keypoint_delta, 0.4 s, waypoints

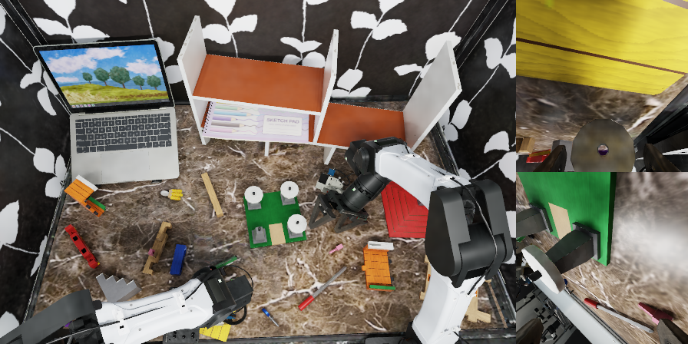R 174 747 265, -54 74 -40, 78 62 11, 96. L -189 785 61, -50 86 -1, 0 -1 -100, 65. Camera 818, 0 87 49, 100 -1 0

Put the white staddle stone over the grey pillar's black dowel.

R500500499500500502500500501 L501502500499500505499499496
